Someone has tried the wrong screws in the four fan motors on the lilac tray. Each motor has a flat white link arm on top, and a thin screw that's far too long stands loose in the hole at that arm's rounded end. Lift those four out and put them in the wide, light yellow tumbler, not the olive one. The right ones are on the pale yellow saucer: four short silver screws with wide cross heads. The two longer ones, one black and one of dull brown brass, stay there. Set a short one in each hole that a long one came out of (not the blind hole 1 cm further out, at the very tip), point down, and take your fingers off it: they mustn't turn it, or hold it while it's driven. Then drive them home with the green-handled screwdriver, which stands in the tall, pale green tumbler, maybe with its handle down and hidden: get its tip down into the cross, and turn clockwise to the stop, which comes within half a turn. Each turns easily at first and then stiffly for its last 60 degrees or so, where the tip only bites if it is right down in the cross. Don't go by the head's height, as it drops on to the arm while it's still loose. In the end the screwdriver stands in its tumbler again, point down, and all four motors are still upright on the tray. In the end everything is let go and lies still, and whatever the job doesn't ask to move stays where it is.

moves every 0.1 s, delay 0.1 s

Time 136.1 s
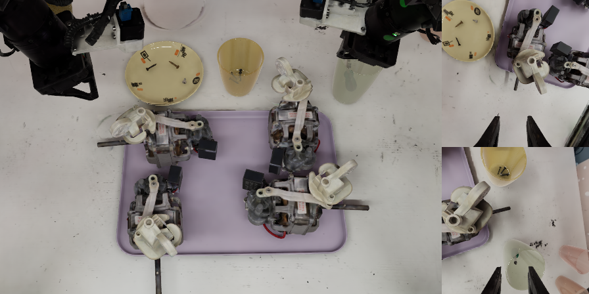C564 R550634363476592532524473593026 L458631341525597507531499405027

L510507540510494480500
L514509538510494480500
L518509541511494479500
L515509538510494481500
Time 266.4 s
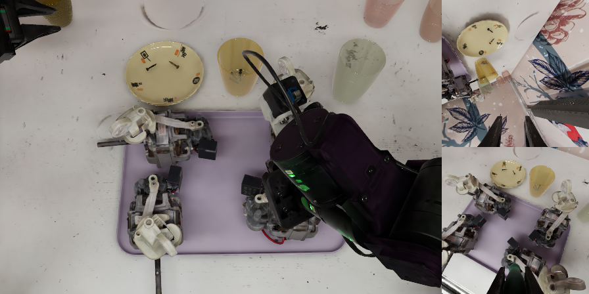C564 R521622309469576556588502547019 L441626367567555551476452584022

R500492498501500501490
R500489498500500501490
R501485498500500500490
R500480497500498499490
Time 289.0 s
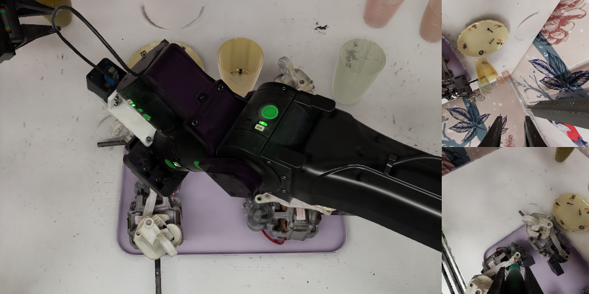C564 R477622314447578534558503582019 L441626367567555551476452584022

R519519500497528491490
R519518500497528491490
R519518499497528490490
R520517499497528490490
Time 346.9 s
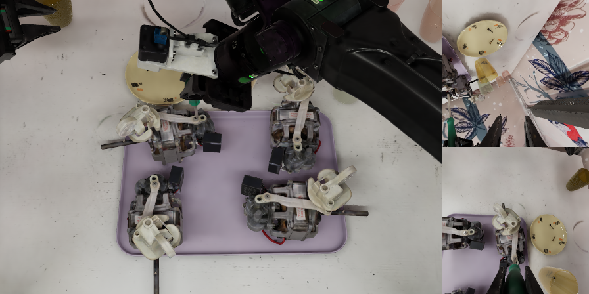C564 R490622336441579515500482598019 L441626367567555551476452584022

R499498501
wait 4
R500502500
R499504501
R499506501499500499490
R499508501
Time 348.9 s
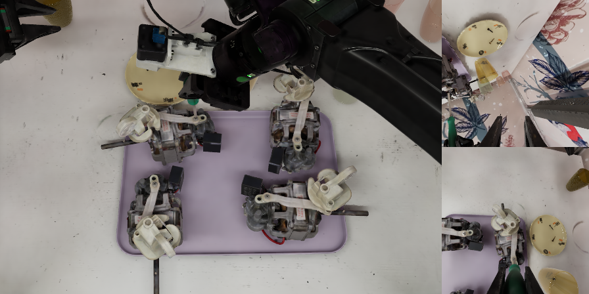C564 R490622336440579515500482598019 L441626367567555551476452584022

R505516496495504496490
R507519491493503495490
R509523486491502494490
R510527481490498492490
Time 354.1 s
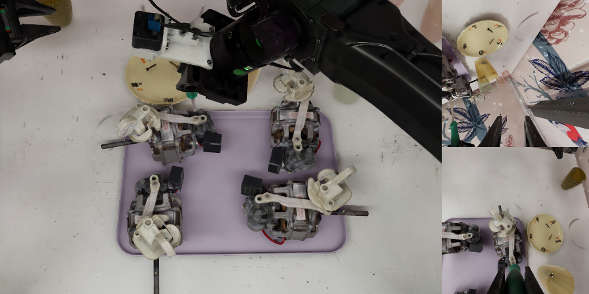C564 R489619337441579517505482598019 L441626367567555551476452584022

R501500502504500501490
R501496503504500502490
R500490504505500503490
R500487505506499504490
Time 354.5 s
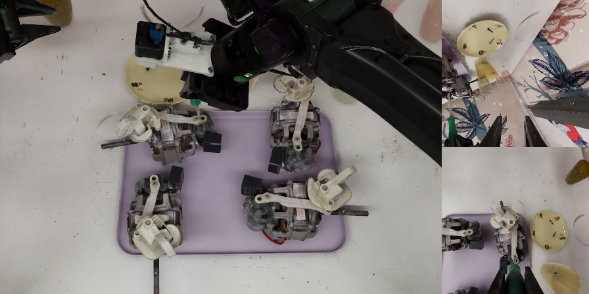C564 R490623337444581516505484599019 L441626367567555551476452584022

R500487505506499504490
R500486505506499504490
R500485504505499504490
R499485504505499504490
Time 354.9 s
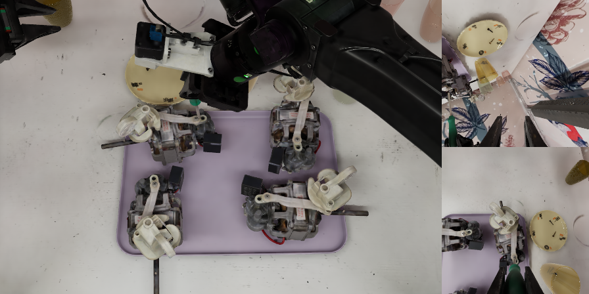C564 R490623337443581516504483598019 L441626367567555551476452584022

R499486503505499504490
R499486503505499504490
R499486503505500504490
R499488503504500503490
R500494501
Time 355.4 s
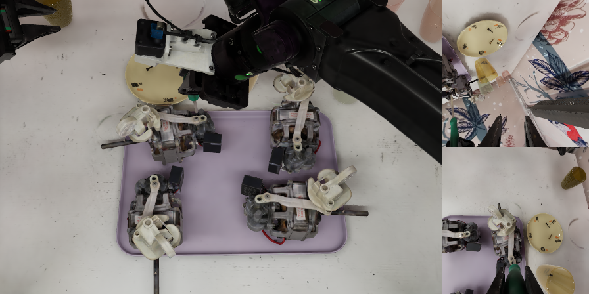C564 R490620337441578519504479598019 L441626367567555551476452584022

R501502499
R501506498497500498490
R501506498497500498490
R501506498497501498490
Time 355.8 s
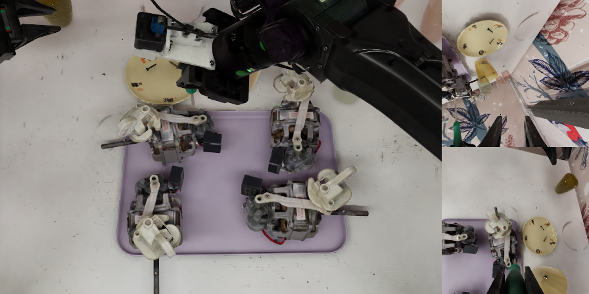C564 R489618338439577521504477597019 L441626367567555551476452584022

R501505499
R500504500
R500504500
R499503501
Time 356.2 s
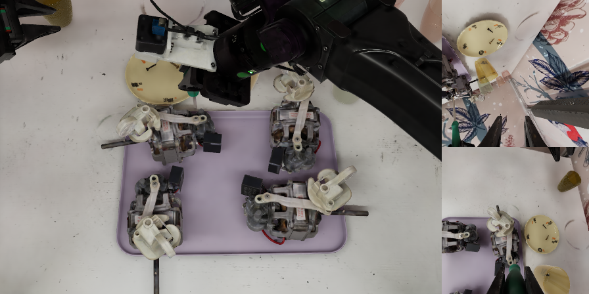C564 R490619337440578520504478597019 L441626367567555551476452584022

R499502502
R499502502
R499502501
hold
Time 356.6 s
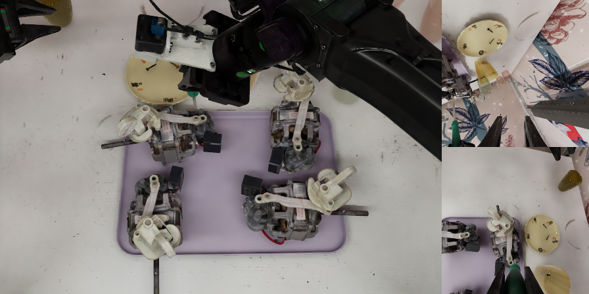C564 R490619337441578520504479598019 L441626367567555551476452584022

hold
hold
R501501499501496501490
R503502498502493501490
R504502496502489502490
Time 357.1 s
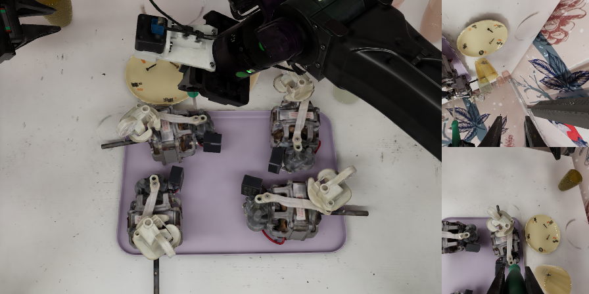C564 R490619337441578519504479598019 L441626367567555551476452584022

R504503493503486502490
R505504491502485502490
R505505490502485502490
R504503491501489502490
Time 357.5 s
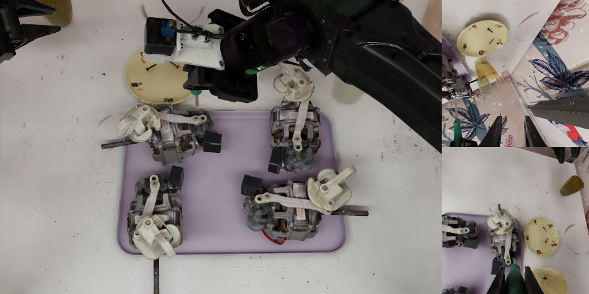C564 R491619338438577516496476597019 L441626367567555551476452584022

R502503491500492501490
R501502491500494501490
R501502491500495500490
R501502492499496500490
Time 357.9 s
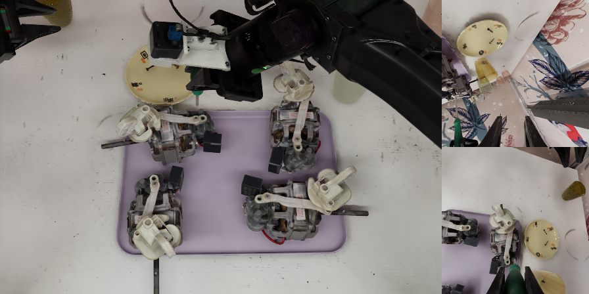C564 R492620338437576514491475596019 L441626367567555551476452584022

R501502492499496500490
R501501493499497501490
R501500495
R501497497
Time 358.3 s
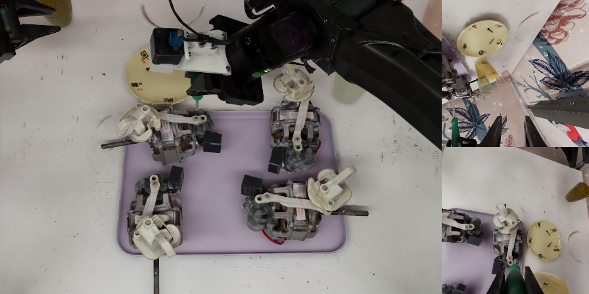C564 R492621336437576511488477597019 L441626367567555551476452584022

R500494499
R500493500
R501494500
R501495501
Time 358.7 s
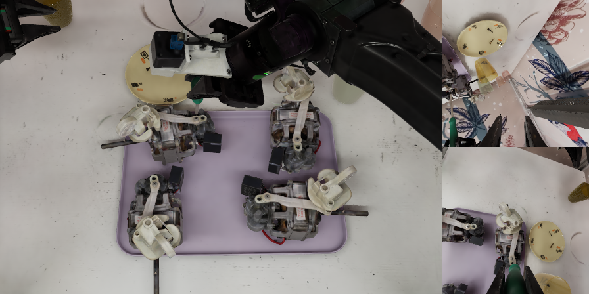C564 R492621335436576510488477596019 L441626367567555551476452584022

R500497501
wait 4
R500501501
R499501500
hold
R499502499500500499490
R499503498
R499504498
R499504498
R499504498499500499490
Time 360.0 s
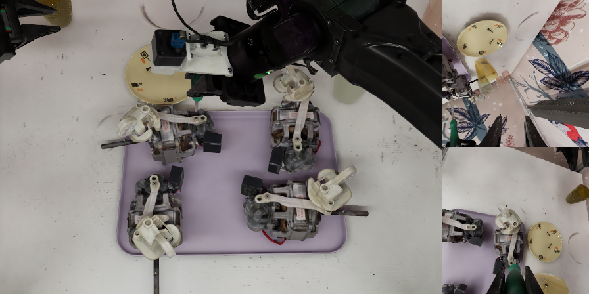C564 R492620335436576511488476596019 L441626367567555551476452584022

R499504498
R499503498
R499503498
R499503498
R499503498
R499503498
R499502499
R499502499
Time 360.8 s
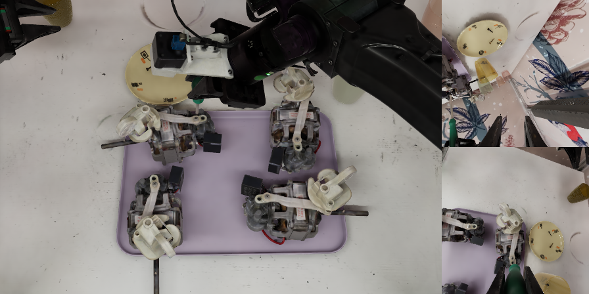C564 R492621335436576510488477596019 L441626367567555551476452584022

hold
hold
hold
hold
hold
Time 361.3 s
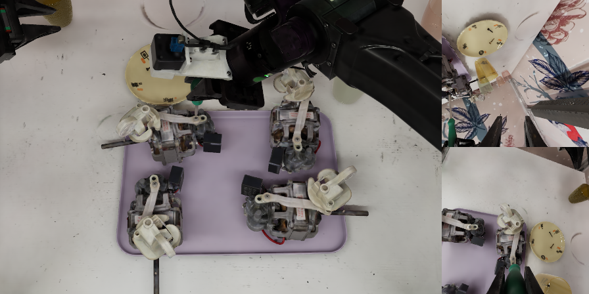C564 R492621335436576510487477596019 L441626367567555551476452584022

hold
hold
hold
R500500500
hold
hold
R500499499
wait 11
R500501499
R499502499
R499503500499499499490
R499503501
R499504502
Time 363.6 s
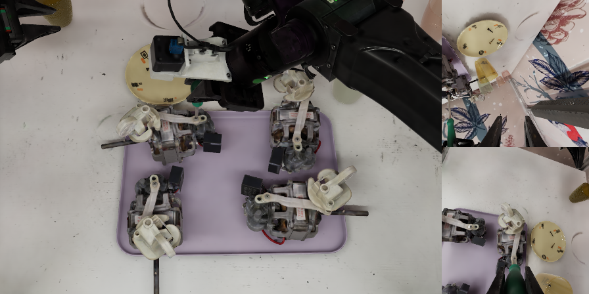C564 R492622334436577510487477597019 L441626367567555551476452584022

R498506502
R498508502499499498490
R498509503498499498490
R498511503498499498490
R498513503497499498490
R497514504497499498490
R497516504497499497490
R497516504497499497490
R497515504497500498490
R497513504498499498490
R497513504498499498490
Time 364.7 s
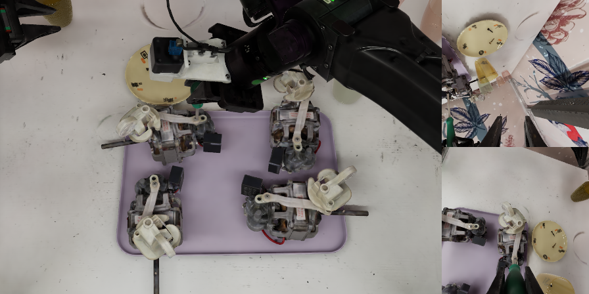C564 R492623334437577509487478597019 L441626367567555551476452584022

R497513504498500498490
R498513504498500498490
R500500500500500500490
R500500500
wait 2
R500502499
R500504499
R501507498498500498490
R502510497497500497490
R504512496496501496490
R505514495495501495490
R507516492493501495490
R508518490492501494490
R509520488491501493490
R510521487490501493490
R511523485489501492490
R512524483488501491490
R512524483487501491490
R512524483488501491490
R512524483488502491490
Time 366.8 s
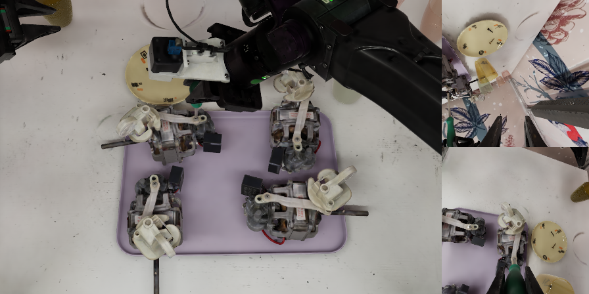C564 R492623334437577509487478597019 L441626367567555551476452584022

R511523484488502492490
R511523484488502492490
R511523484488502492490
R511522484488501492490
R511522484488501492490
R511522484489501492490
R510519494485501493490
R508516505481501494490
R508515514478502496490
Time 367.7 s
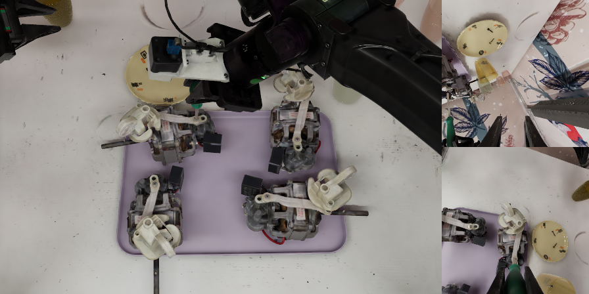C564 R491623335438578508487480597019 L441626367567555551476452584022

R507514516479502499490
R508515511485501499490
R506517506490508498490
R505517504494516497490
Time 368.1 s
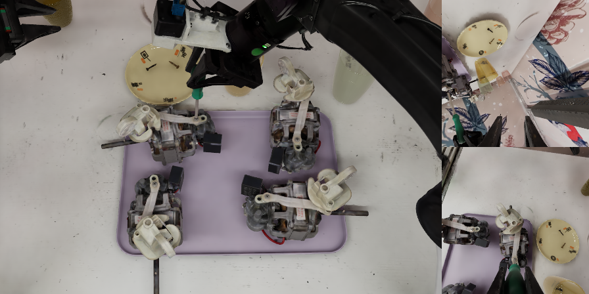C564 R492622341436576496490496599019 L441626367567555551476452584022

R505518503495523496490
R505519502494527496490
R505520502494529495490
R506521502493530494490
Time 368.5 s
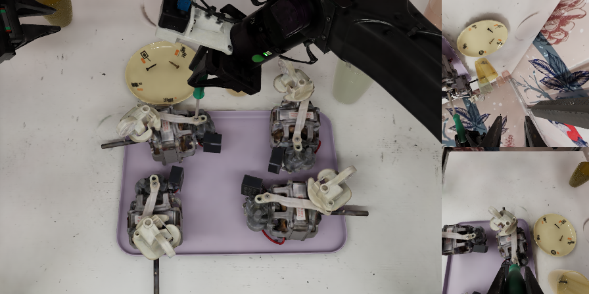C564 R493622341434575507509498600019 L441626367567555551476452584022

R507521502493531494490
R508523502492531494490
R510524500493531494490
R511525499492530494490
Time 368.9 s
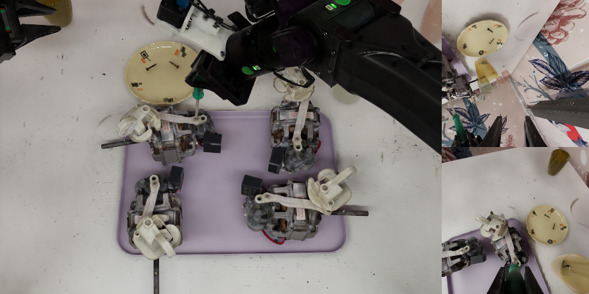C564 R493622342438574524535500593019 L441626367567555551476452584022

R512525498492529493490
R513526498492529493490
R514527497492529493490
R515528496492528493490
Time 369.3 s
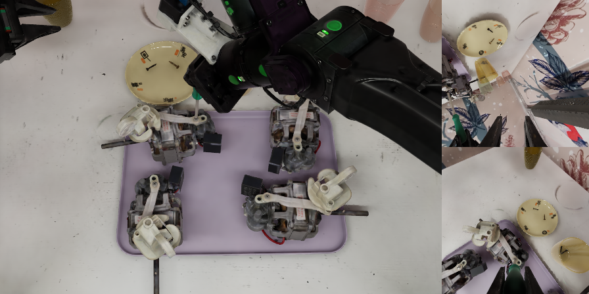C564 R493622342445574538559502581019 L441626367567555551476452584022

R515527495492528493490
R515528494492528493490
R516528494492528493490
R516528493492528493490
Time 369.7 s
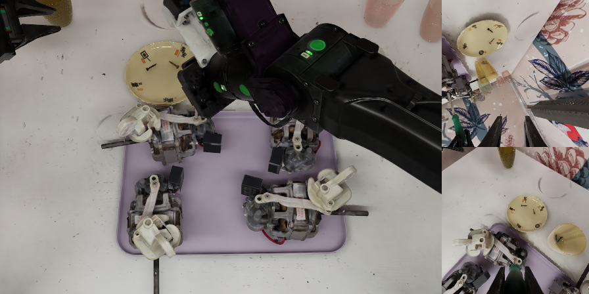C564 R494622342456574551577503563019 L441626367567555551476452584022

R500500500500500500490
R500500500500500500490
R499501500500497500490
R500501498
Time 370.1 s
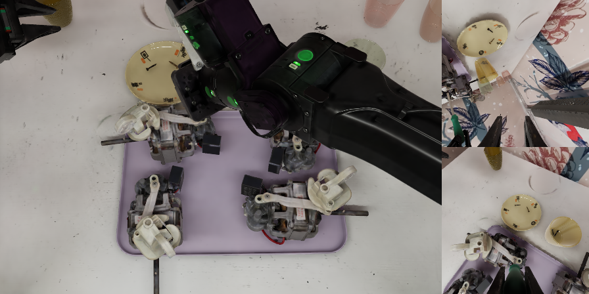C564 R494622342461574555584503555019 L441626367567555551476452584022

R501501499
R502506497498502498490
R503510495497507498490
R505514493495512497490
R500500500500500500490
R500500500500500500490
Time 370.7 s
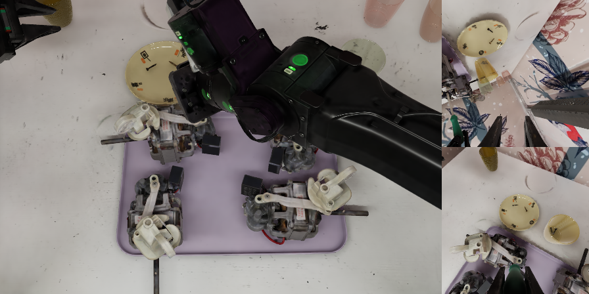C564 R494622341464574558587503550019 L441626367567555551476452584022

hold
R500502499
R500502500499496499490
R500502500499493499490
R498499501500490499490
R496497501501488500490
R494494501501487501490
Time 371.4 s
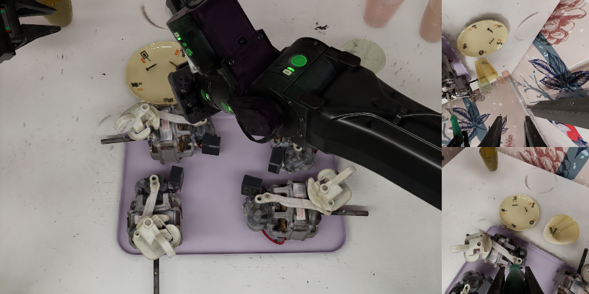C564 R494622341464574557586502551019 L441626367567555551476452584022

R493491502502487501490
R494488503503489502490
R494485504503491503490
R496484503503494503490
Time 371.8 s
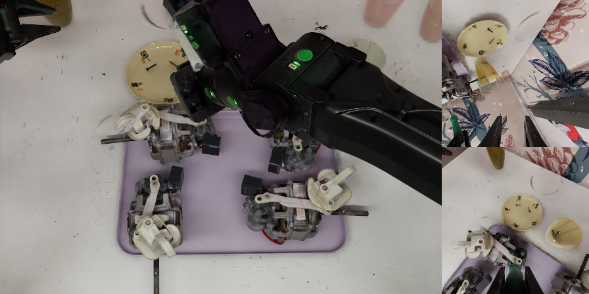C564 R494622341461574554582502557019 L441626367567555551476452584022

R497482503503497503490
R498480502502497502490
R499478501501497501490
R501476499500497500490
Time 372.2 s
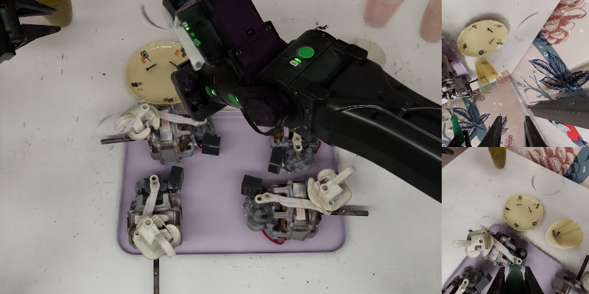C564 R493622341460575553581502558019 L441626367567555551476452584022

R504475497500497499490
R518461504501500500490
R532448512503503501490
R541437522507506505490
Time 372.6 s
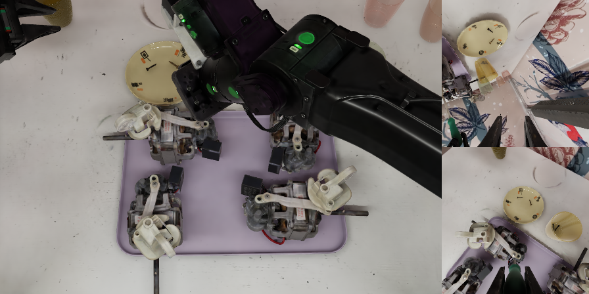C564 R496621339464580547581502559019 L441626367567555551476452584022

R548430531511508507490
R534440523512505507490
R529439519514503508490
R528439519515503509490
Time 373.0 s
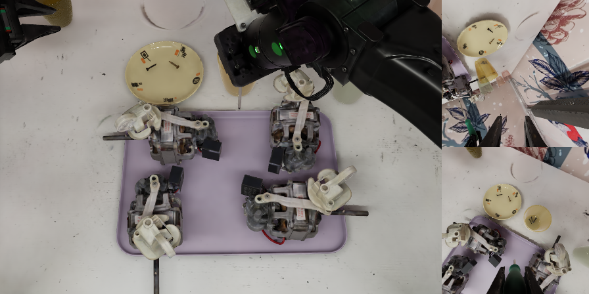C564 R510615346471583549587502549019 L441626367567555551476452584022

R531437522517503509490
R538437527518505509490
R540439526519506509490
R537441524519505508490
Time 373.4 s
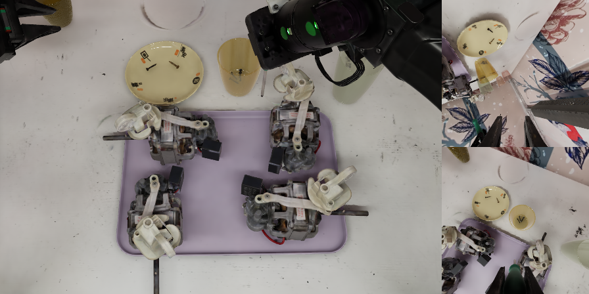C564 R520612351474582551590502543019 L441626367567555551476452584022

R538445524519505508490
R538449525519505507490
R538453525519505506490
R538456527520505505490
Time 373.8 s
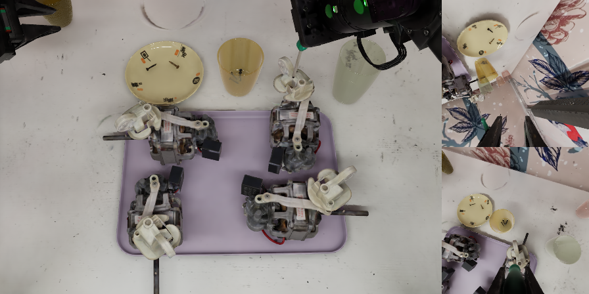C564 R533609356477580556594503534019 L441626367567555551476452584022

R538458527520505505490
R536457527521504505490
R536460528522504504490
R535463528523504503490
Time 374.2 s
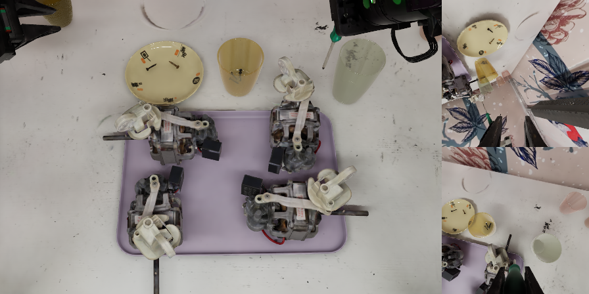C564 R546611361482579558597503525019 L441626367567555551476452584022

R533464528523504503490
R528466524522503502490
R522464521521502502490
R516463517520500501490
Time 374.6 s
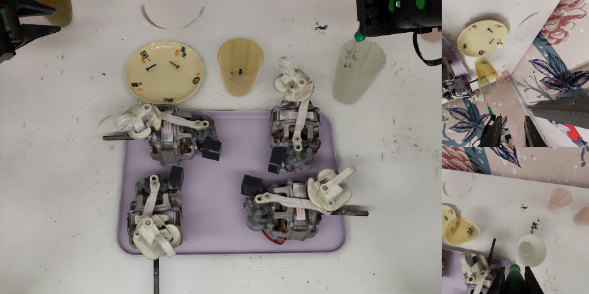C564 R557617365487578561598503518019 L441626367567555551476452584022

R514461516520500501490
R513462515518500500490
R513465514517500500490
R511462515517500500490
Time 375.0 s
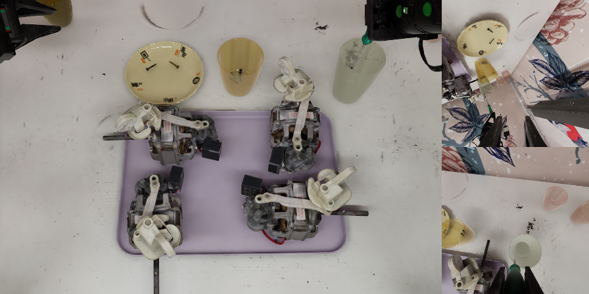C564 R560619366488578562599503515019 L441626367567555551476452584022

R510463515517499500490
R510463515517499500490
R510464515517499500490
R508463514517499500490
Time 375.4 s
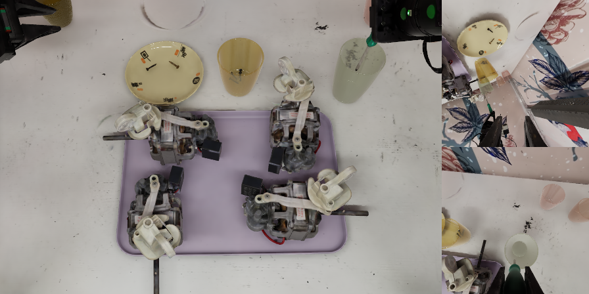C564 R562621366489578561599503514019 L441626367567555551476452584022

R506460515518499500490
R504458515518498500490
R504456515518498500490
R504456514518498500490
